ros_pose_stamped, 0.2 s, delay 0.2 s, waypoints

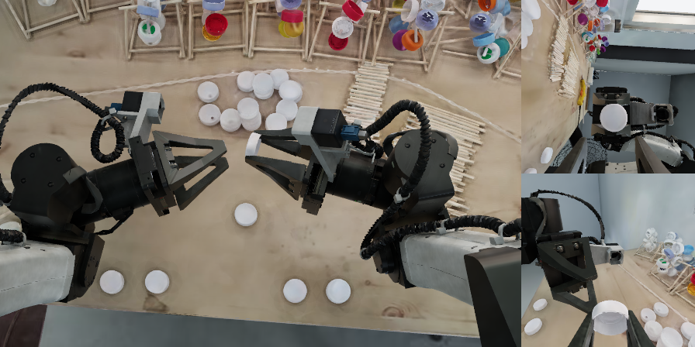R 315 6 151, 24 97 -3, 97 -24 -5, 28. L 301 56 151, 40 -92 -3, 7 -1 100, 43. Camera 107 -9 699, 31 2 -95, 7 -100 0
right_pose: {position: {x: 0.3153, y: 0.0064, z: 0.1508}, orientation: {x: -0.574, y: -0.428, z: -0.538, w: 0.444}}
right_gripper: {position: 0.0284}
left_pose: {position: {x: 0.3013, y: 0.0560, z: 0.1508}, orientation: {x: 0.699, y: 0.168, z: 0.120, w: 0.685}}
left_gripper: {position: 0.0427}

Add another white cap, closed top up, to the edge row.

right_pose: {position: {x: 0.3116, y: 0.0021, z: 0.1568}, orientation: {x: -0.557, y: -0.438, z: -0.552, w: 0.440}}
right_gripper: {position: 0.0227}
left_pose: {position: {x: 0.3015, y: 0.0547, z: 0.1548}, orientation: {x: 0.696, y: 0.155, z: 0.128, w: 0.689}}
